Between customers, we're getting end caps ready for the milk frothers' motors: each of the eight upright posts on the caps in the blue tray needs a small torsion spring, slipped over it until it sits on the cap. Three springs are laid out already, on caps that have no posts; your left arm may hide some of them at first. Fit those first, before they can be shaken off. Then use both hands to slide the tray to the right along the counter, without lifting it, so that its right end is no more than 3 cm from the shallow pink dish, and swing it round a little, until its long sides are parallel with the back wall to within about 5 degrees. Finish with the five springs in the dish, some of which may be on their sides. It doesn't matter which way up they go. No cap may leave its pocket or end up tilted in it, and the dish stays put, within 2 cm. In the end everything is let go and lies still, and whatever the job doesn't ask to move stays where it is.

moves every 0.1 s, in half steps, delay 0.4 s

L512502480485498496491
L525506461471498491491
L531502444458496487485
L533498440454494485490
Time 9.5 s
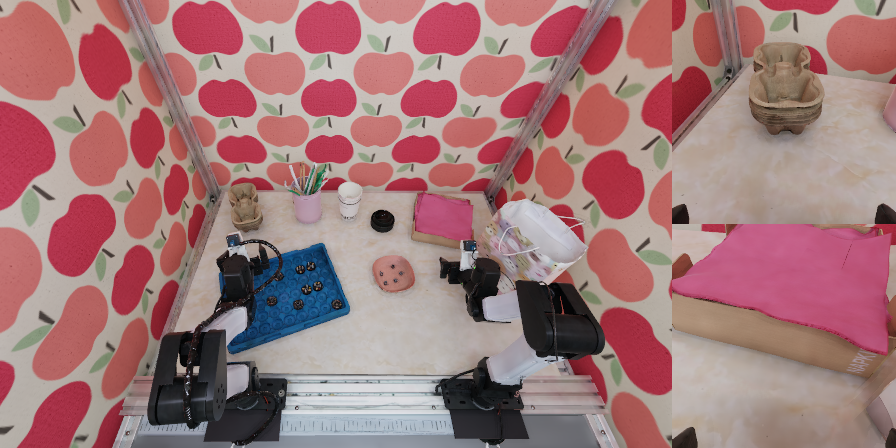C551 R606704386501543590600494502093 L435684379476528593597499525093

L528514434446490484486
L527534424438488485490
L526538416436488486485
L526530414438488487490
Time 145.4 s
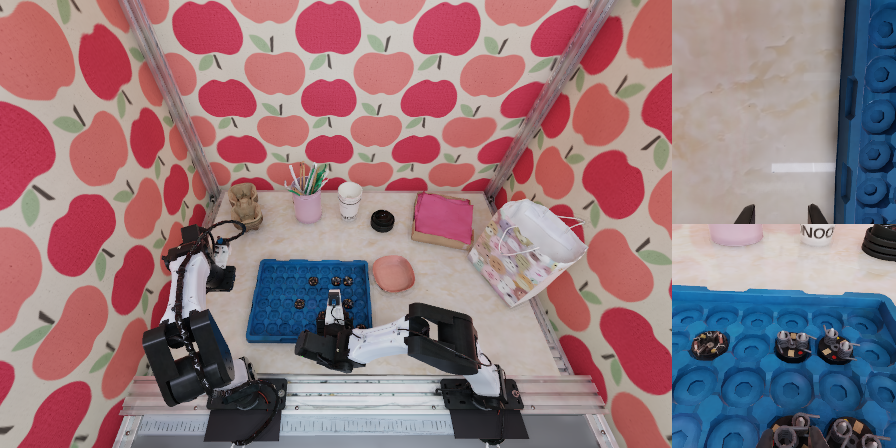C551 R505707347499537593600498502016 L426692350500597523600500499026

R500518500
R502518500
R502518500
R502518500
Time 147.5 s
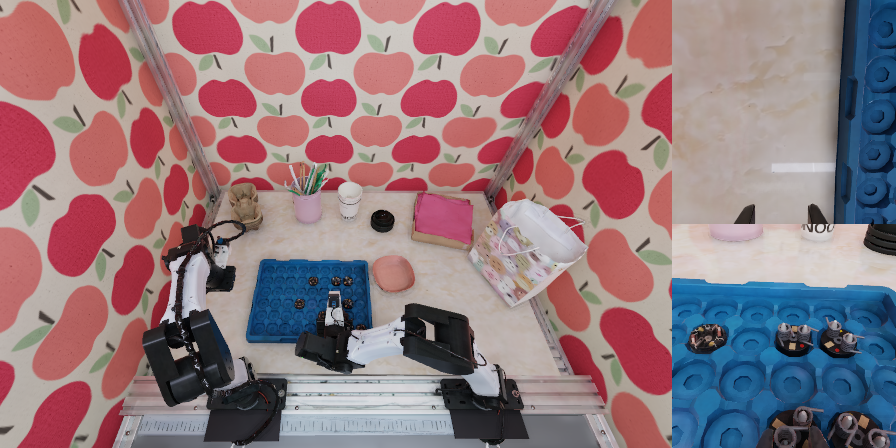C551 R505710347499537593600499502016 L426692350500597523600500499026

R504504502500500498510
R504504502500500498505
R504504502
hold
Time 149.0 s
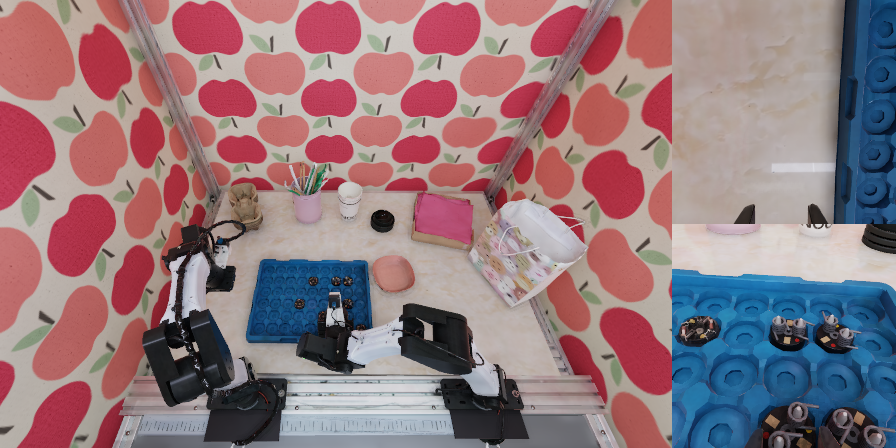C551 R507711347500538593600495502026 L426692350500597523600500499026

R512442484447484494500
R514446480445484493500
R515448478445482493500
R517448476445482495500
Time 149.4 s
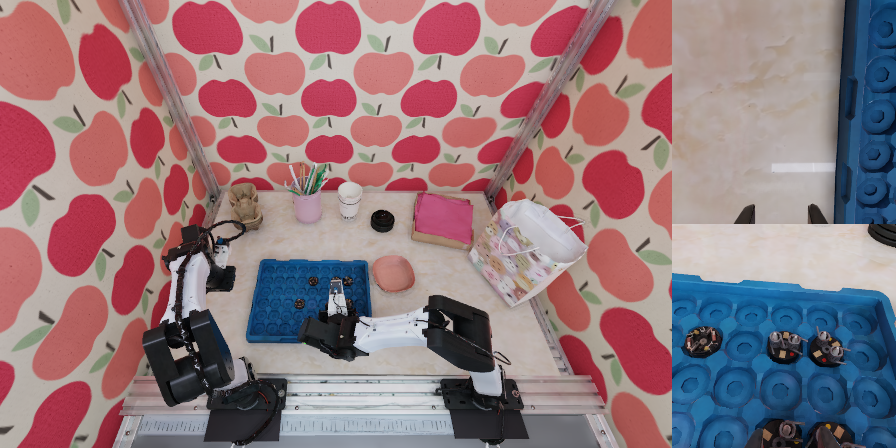C551 R508703348498553585600495506026 L426692350500597523600500499026

R519446474445482497500
R519446472443482497500
R519444472443482499500
R518448470443482499500
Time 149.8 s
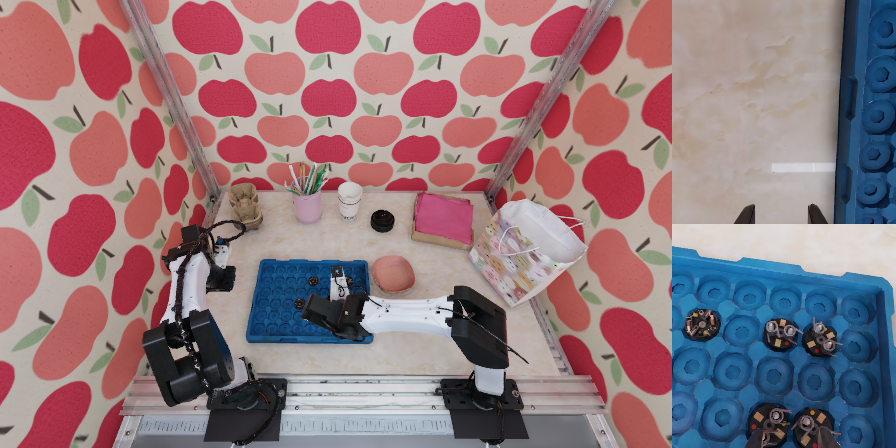C551 R509698348497573569599493512026 L426692350500597523600500499026

R518458468443480497500
R512470466457484497500
R508484467471488497500
R506498467481490496500
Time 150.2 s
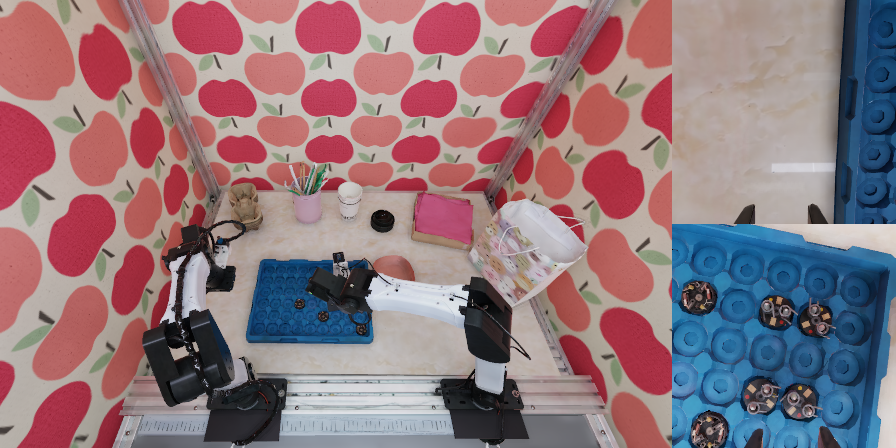C551 R512694348496588547598495518026 L426692350500597523600500499026

R503498475488494497500
R498494482492494499500
R496492484494496501500
R495490491
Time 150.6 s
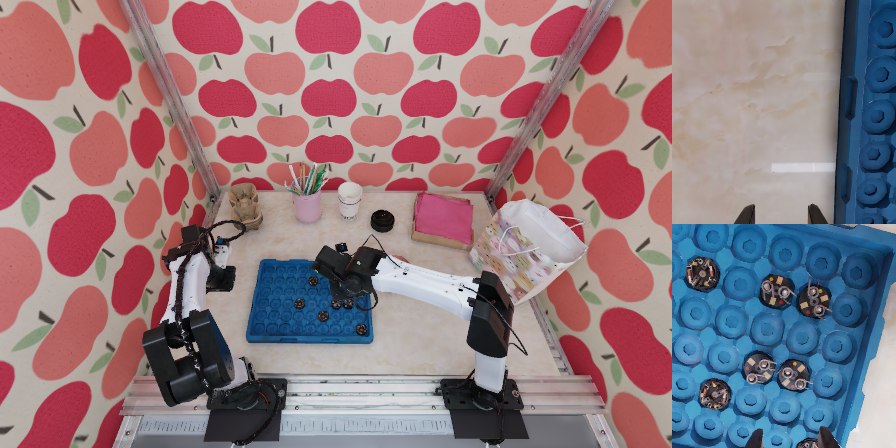C551 R514689347494595532597498523026 L426692350500597523600500499026

R495490495
R496492497
R498496496
R498496498
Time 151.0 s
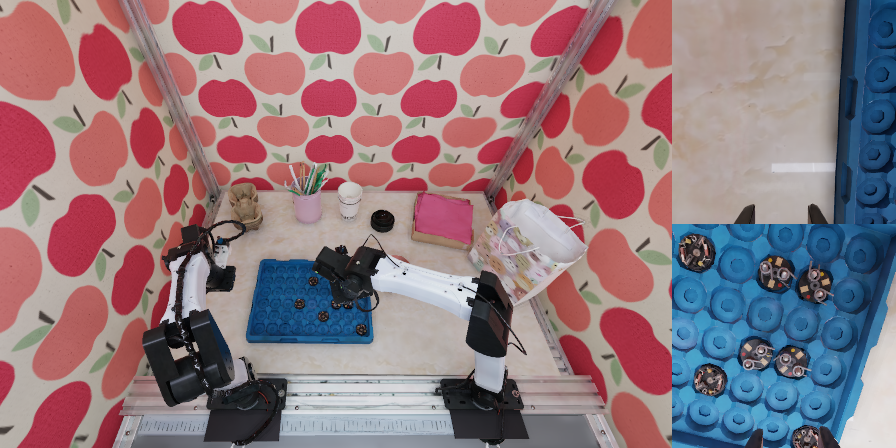C551 R515690345495596527597498525026 L426692350500597523600500499026

R498496500
R498496502
R498496502
R498496502
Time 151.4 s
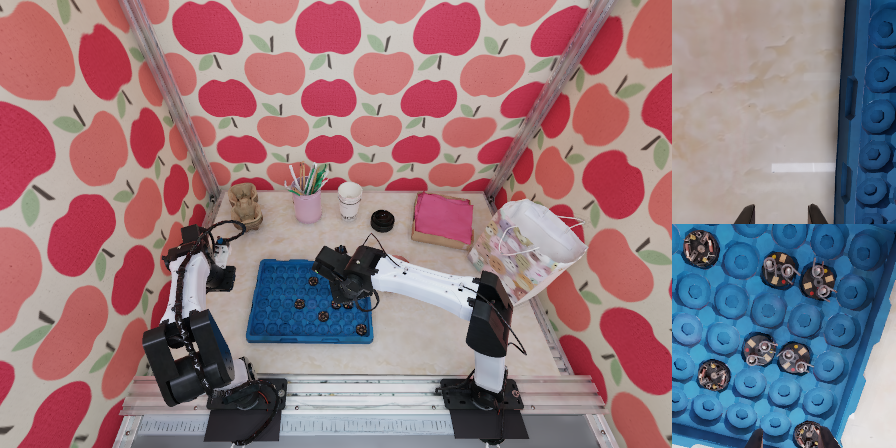C551 R514689344495596527597498526026 L426692350500597523600500499026

R500496502
hold
hold
hold
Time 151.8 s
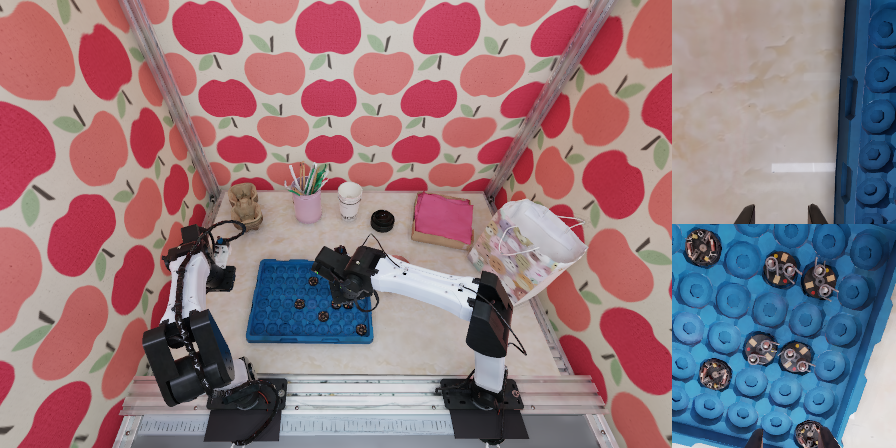C551 R514689344495596527597498526026 L426692350500597523600500499026

hold
hold
hold
hold
